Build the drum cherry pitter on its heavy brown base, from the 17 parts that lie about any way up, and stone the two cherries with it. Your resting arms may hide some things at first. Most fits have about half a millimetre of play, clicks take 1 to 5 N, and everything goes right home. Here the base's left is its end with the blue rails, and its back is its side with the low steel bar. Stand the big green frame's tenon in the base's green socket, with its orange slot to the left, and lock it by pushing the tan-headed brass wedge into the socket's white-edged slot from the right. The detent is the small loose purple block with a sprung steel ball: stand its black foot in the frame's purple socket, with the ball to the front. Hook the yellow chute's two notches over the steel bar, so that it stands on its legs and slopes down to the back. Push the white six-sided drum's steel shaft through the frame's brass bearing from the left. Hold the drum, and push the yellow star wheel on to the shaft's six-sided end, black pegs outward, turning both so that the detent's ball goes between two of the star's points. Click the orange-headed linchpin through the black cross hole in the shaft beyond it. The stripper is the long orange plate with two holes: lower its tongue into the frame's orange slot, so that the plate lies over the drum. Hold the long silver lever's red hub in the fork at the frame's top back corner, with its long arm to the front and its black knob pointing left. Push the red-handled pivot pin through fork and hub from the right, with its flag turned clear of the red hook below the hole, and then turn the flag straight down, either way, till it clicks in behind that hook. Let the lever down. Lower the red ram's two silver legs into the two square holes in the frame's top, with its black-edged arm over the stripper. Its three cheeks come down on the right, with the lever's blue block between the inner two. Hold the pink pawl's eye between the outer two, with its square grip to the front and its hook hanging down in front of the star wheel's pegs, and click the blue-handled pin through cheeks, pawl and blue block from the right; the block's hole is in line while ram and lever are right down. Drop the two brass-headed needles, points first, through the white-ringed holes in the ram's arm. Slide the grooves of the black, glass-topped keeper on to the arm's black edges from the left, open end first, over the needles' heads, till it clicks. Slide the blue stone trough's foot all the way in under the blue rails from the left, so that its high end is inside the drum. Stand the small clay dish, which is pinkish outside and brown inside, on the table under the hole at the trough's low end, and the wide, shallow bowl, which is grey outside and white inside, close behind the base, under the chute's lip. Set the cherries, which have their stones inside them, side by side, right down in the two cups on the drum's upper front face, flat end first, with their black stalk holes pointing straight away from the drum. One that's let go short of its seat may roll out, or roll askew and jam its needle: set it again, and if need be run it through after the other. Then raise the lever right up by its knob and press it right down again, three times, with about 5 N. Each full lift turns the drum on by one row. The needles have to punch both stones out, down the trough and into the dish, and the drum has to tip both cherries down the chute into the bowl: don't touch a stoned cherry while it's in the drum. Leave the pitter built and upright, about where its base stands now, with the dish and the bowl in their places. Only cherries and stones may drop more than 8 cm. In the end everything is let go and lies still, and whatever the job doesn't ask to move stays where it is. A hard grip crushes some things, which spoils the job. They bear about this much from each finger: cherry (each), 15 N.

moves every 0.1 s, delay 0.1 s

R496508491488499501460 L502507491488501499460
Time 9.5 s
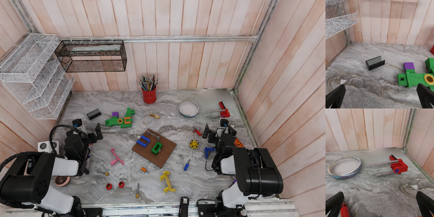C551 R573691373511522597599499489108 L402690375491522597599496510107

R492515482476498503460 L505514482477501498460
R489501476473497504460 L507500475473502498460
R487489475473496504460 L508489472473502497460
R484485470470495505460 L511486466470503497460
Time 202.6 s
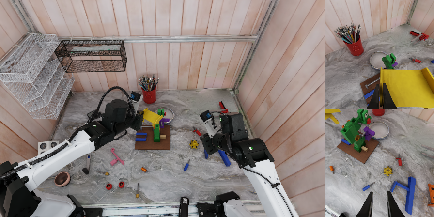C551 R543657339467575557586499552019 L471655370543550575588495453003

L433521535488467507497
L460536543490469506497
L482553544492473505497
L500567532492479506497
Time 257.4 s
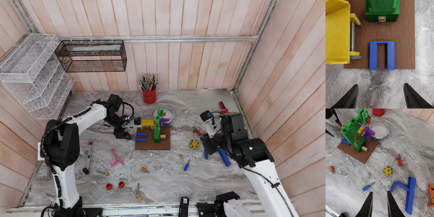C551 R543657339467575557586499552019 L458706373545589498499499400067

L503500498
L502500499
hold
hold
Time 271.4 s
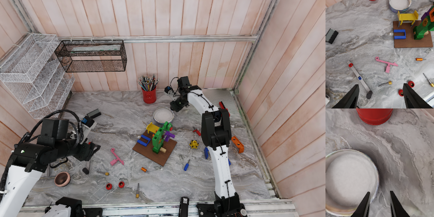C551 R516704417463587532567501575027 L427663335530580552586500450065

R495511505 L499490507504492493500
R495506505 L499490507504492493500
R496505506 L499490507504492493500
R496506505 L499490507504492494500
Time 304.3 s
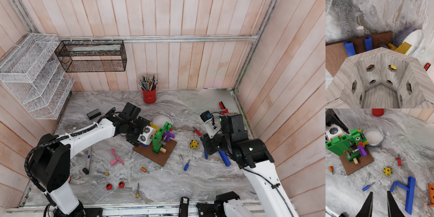C551 R544657339467575558586498551019 L478695364545584532541449576087

L506501496
L505502496
L506501496
L507501496
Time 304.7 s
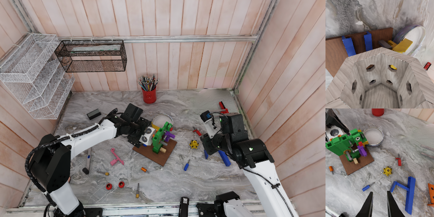C551 R544657339467575558586498551019 L480695363544584532541449576087

L507501496
L507501496
L508501495
L508501495
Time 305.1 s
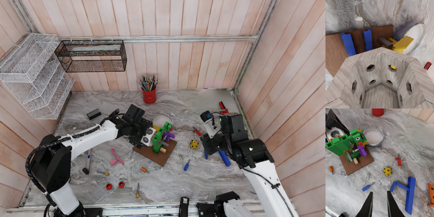C551 R544657339467575558586498551019 L481695362544584533540449576087

L509501495500501499490
L510501494499502498490
L512500492499503497490
L514500491499504497490
L500500500500500500490
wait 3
L503500499499501499490
L504501498499502498490
L507500496499502497490
L509499494498503496490
L511499493498504496490
L512499492498505495490
L514498490497505495490
L516498489497506494490
L519497487496507493490
L521497485496508492490
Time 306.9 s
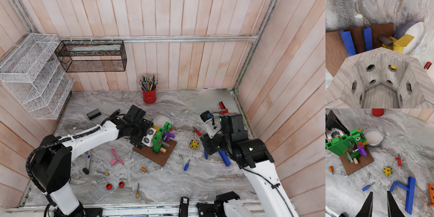C551 R544657339467575558586498551019 L482695361544584532540449576087

L522496484496508492490
L523496483496509492490
L525495482496509491490
L527494481496510490490
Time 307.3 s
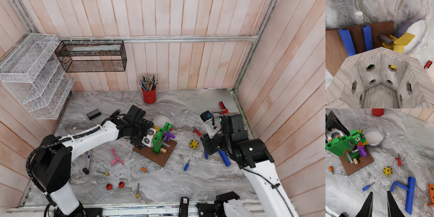C551 R544657339467575558586498551019 L483695361545584531540450576087

L529494480495511490490
L530493478495511489490
L529493479496511490490
L528493481496510490490
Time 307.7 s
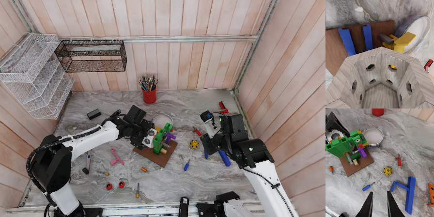C551 R544657339467575558586498551019 L484695360546584530541450577087

L527493482496510490490
L526493483497510490490
L525493484497509490490
L525493484497509491490
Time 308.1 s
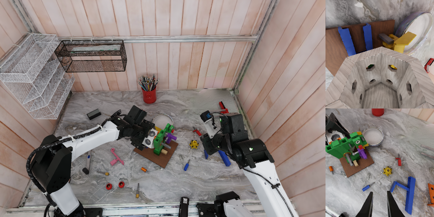C551 R544657339467575558586498551019 L484695359547584529541450577087

L525493484497509491490
L525493484497509491490
L525493484497509491490
L525493484497509491490
L525493484497509491490
L525493484497509491490
L520494487498507492490
L516496490498506494490
L513497491498505495490
L512497492499504496490
L509498494499503497490
L507498495499503498490
L504499497500502499490
L502500498500501500490
L502500498
L502500498
L502500498
L502500498
L502500498
L502500498
L502500498
L502500498
L502500498
R501503503487510507500 L502500499
R503507505475521514500 L502500499
R506512512465531518521
R507522515458536520521 L502500499
R508528514457539519512
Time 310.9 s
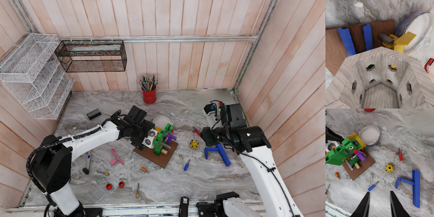C551 R546660346470584544594520527039 L484695359547584529541450577087

R508528513458541517500 L502500499
R507529512459542515500
R506533512458543513500
R506538511458544511500
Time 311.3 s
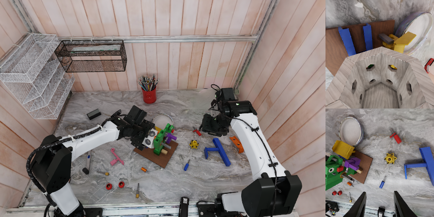C551 R549669354470593521591534477040 L484695359546584529541451576087

R505540511458545509500
R503540509460543507500
R501540508462540505500
R500539504465535504500
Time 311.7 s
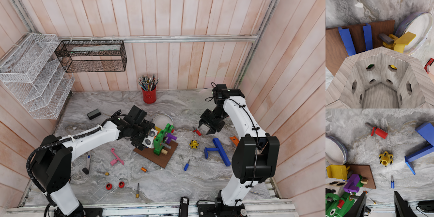C551 R550683362467594499570523432040 L484695359546584529541451576087

R499538503468531502500
R497533498477521501500
R495528493485513501500
R494520488490507501500
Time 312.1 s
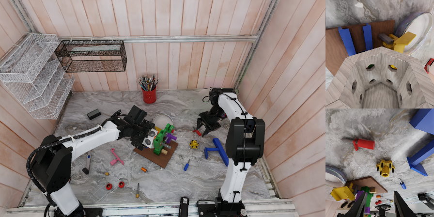C551 R550693365464592488551508415040 L484695359546584529541451576087

R493518484491503501500
R495513485492501500500
R496509486493501500500
R496507487493500500500
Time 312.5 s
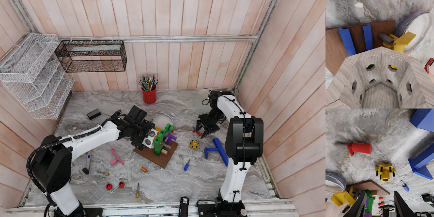C551 R550696365463592488549508413040 L484695359546584529541451576087

R497506486493500500500
R497505486492500500500
R497505485492500500500
R497505485492500500500
R496505485492500500500
R497505485492500500500
R497505485492500500500
R497505485492500500500
R497505485492500500500
R497505485492500500500
R497505486493499500500
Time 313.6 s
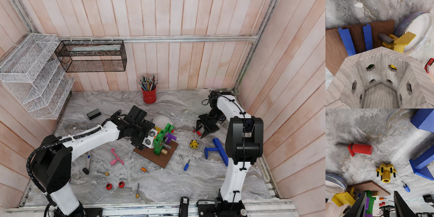C551 R549697364463592487548507413040 L484695359546584529542451576087

R498504488494500500500
R499503492495500500500
R499503495497500500500
R499502495497500500500
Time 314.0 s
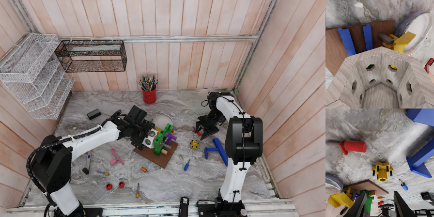C551 R549697362463592484549504413040 L484695359546584529542451576087

R499502496
R500502496
R500502496
R500502496
R500502496
R500502496
R500502496
R500502497
hold
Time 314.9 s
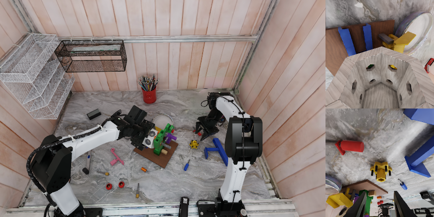C551 R549698362463591482549503413040 L484695359546584529542451576087

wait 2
R497509499
R494516499501500500500
R493518501
R493517505503501500500
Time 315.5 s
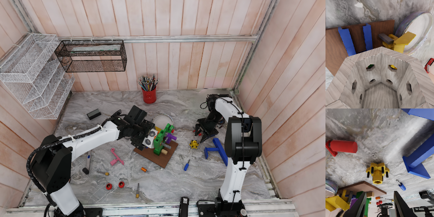C551 R548701359464591479549500413040 L484695359546584529542451576087

R495513508504501500500
R496511507504501500500
R496510506503500500500
R497507506503500500500
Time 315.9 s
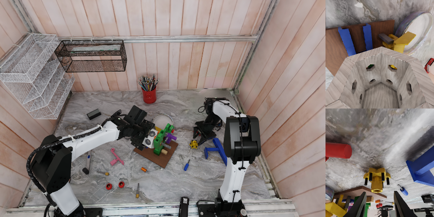C551 R546705359464591480549500413040 L484695359546584529542451576087

R497507505
R497507503
R496507501501500500500
R497504503
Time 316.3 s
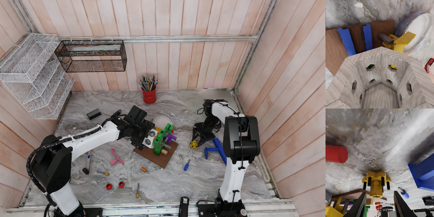C551 R545707358464591479549499413040 L484695359546584529542451576087

R498502505
R499502506
R499501506
R499501505
R499501505
R499501505
R499500505
R499500505
R499500505
R499500505
R499500505
R499500505
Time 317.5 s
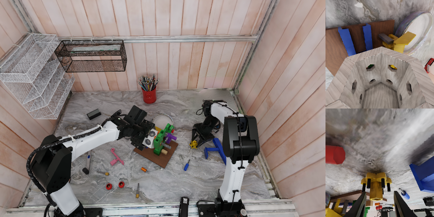C551 R545708358464591479549500413040 L484695359546584529542451576087

R500500504
R500500503
R500500502
hold
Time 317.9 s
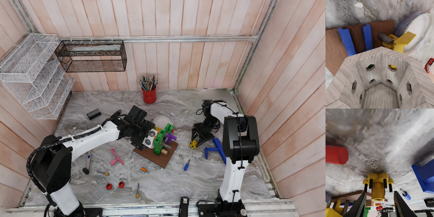C551 R545708359464591480549500413040 L484695359546584529542451576087

hold
R500500501501500500467
R500500501501500500467
R500500501501500500484
R501499501501500500489
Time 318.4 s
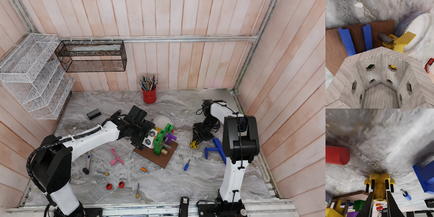C551 R545708359464591480549501413018 L484695359546584529542451576087

R501499501501500500489
R500499500501500500489
R500499500
R501499501
R501499501
R500499500
R498487499502498502490
R497474497503495504490
R491464496515486512490
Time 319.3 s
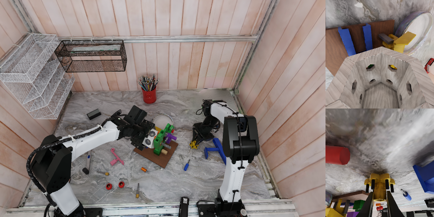C551 R544707358463591480549501413018 L484695359546584529542451576087

R487453497528477519490
R485454492541469524490
R485461490549464526490
R487473488553463524490
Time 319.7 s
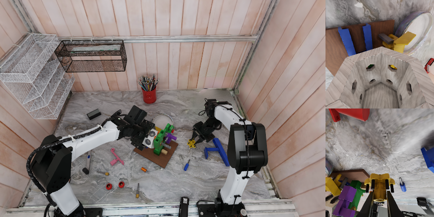C551 R541698353449586493564533431018 L484695359546584529542451576087

R487478490556463522490
R486480491559463519490
R485479493562463517490
R484479495564465515490
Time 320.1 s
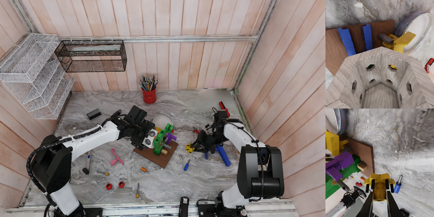C551 R538697344432573509569568475018 L484695359546584529542451576087

R483479495566466514490
R482479497567468512490
R481477498569470510490
R479477500566473508490
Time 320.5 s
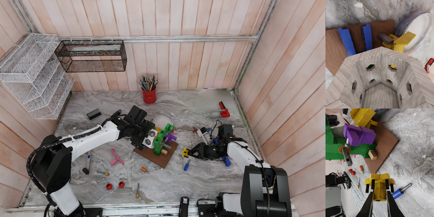C551 R533697338419555520559574532018 L484695359546584529542451576087

R478476501563477507490
R477477509549484505490
R476478514535490504490
R478479517523493503490
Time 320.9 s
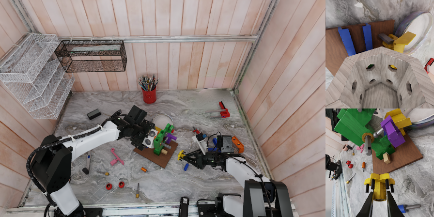C551 R527697336413542525546556569018 L484695359546584529542451576087

R481482515514496503490
R489487512510498502490
R496490510508500501490
R500490510508501501490
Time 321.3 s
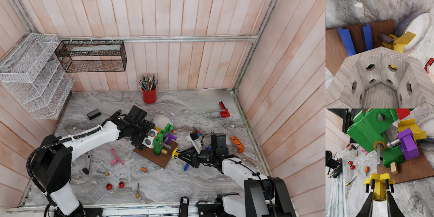C551 R522695338411538523542552574018 L484695359546584529542451576087

R500491509507501500490
R500491508507501500490
R500492507507501500490
R500491507507500501490
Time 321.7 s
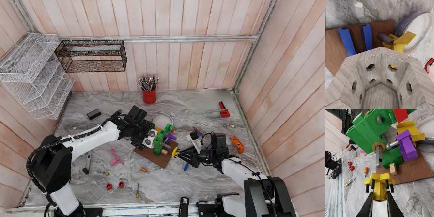C551 R522695338411539524542552574018 L484695359546584529542451576087

R500491507507500501490
R500491507507500501490
R500491506507500501490
R500491506507500501490
R500491506507500501490
R500491506507500501490
R500491506507500501490
R500492505506500500490
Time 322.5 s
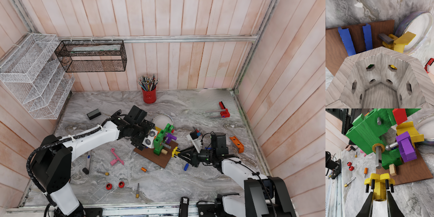C551 R522694339411538525542550575018 L484695359546584529542451576087

R500494504504500500490
R500495502
R500496502
R500496502
R500496502
R500496502
R500496502
R500496502
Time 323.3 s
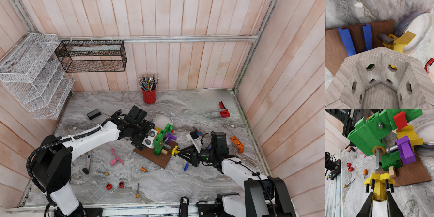C551 R522693340411537526542549576018 L484695359546584529542451576087

R500497502
R500498502
R500498502
R500498502
R498498503501501501490
R495498504
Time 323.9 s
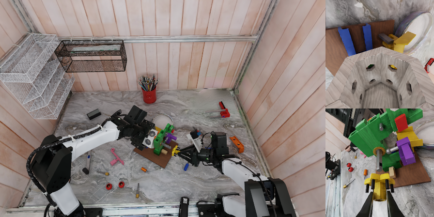C551 R522693340411537526542548577018 L484695359546584529542451576087

R492499505502502501490
R492502504
R495504503500503500490
R499503504499503500490
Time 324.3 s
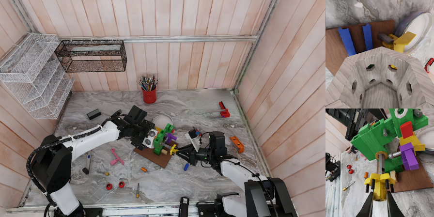C551 R519692341410535527542547578018 L484695359546584529542451576087

R500504502
R500504501
R500504501
R500504501
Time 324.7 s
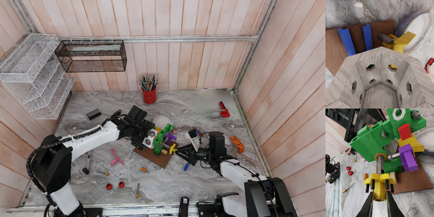C551 R519692341411535528543548577018 L484695359546584529542451576087

R500504501
R500504501
R500504501
R500504501
R500504501
R500503501
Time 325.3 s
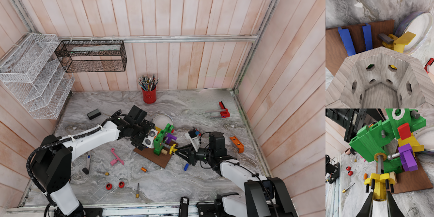C551 R519692341411535529543547577018 L484695359546584529542450576087

R501502500
R501502499
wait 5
R500501500
R499501500
hold
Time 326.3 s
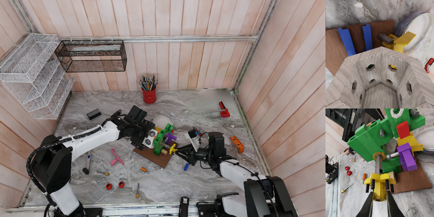C551 R519693341411536529544547576018 L484695359546584529542450576087

hold
R498499502
R496498503501500500490
R500500500500500500490
hold
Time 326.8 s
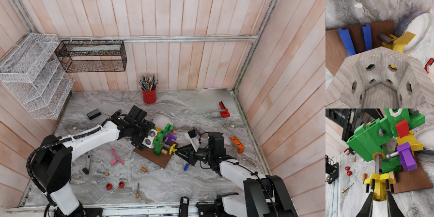C551 R519693341411535529544548576018 L484695359546584529542450576087

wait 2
R500499500
R499498501501500501490
R499499501498499503490
R500499501495500504490
R499498500497499503490
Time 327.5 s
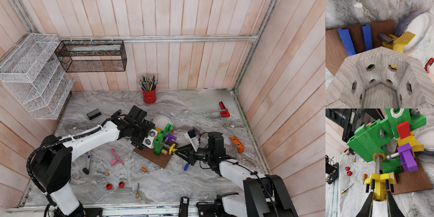C551 R519693342410534528543549576018 L484695359546584529542450576087

R499496499499499502490
R499496499504499499490
R498495498509499496490
R499494498509499496490
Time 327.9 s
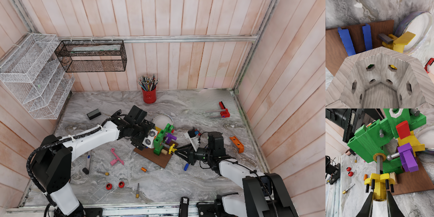C551 R519692342410534528543549576018 L484695359546584529542450576087

R499495499509499496490
R499496500502499500490
R499496500497498503490
R500498500494499505490
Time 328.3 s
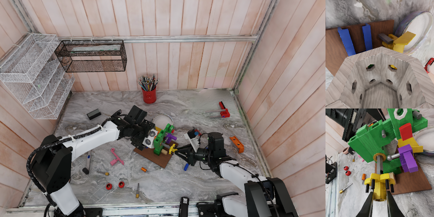C551 R519692341411536530544545578018 L484695359546584529542450576087

R500500500491499506490
R498499501496499503490
R497498502502500499490
R497499502502500498490
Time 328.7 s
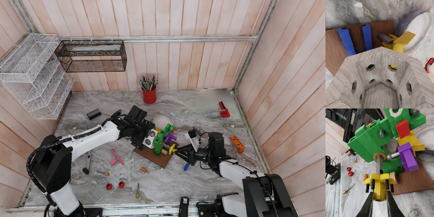C551 R519693341410534528542550576018 L484695359546584529542450576087

R499500502
hold
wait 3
R497499502
R495498504502500499490
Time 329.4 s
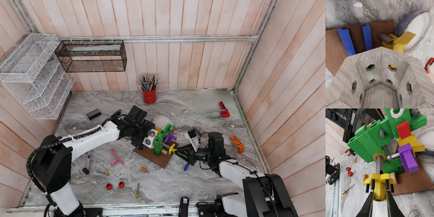C551 R518693341410534529543548576018 L484695359546584529542450576087

R494498504
R493498505
R492498506
R492497506
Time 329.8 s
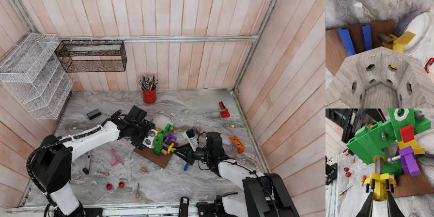C551 R517692342411535530544545578018 L484695359546584529542450576087

R492497506
R492497506
R492497506
R492497506
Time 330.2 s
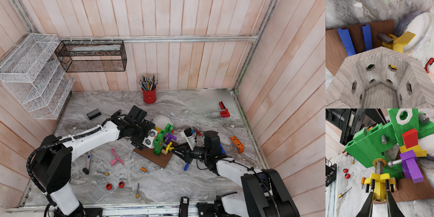C551 R514692344411535530544545578018 L484695359546584529542450576087

R491497506
R491497506
R491497507
R491497507
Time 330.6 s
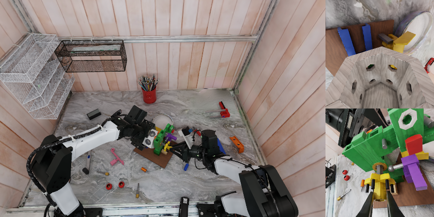C551 R512692345411535530544545578018 L484695359546584529542450576087

R492497506
R492497506
R491497507
R491497507
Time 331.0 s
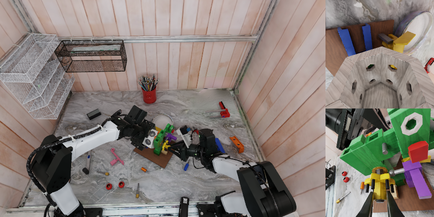C551 R510692346411535530544546577018 L484695359546584529542450576087

R493496506500500502490
R495495505
R495493505502500502490
R495492506503500502490
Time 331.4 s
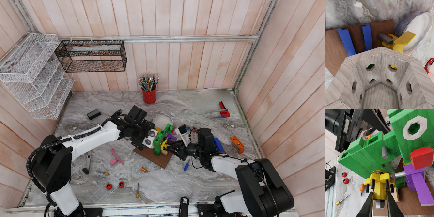C551 R509692347411535529544546577018 L484695359546584529542450576087

R495490506504500502490
R500500500500500500490
hold
hold
hold
R498499501
R497498502499499501490
R497496503500499502490
R496494504501499502490
R496493505
R500500500500500500490
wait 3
R498496502501500501490
R496493504502499502490
R495490506504499502490
R494487508505499503490
R494488508505499503490
R494488508505499503490
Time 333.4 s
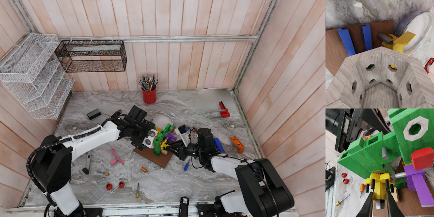C551 R509692347411535530544546577018 L484695359546584529542450576087

R495488507506499504490
R495489507506499505490
R495488506505501504490
R496487505504503502490
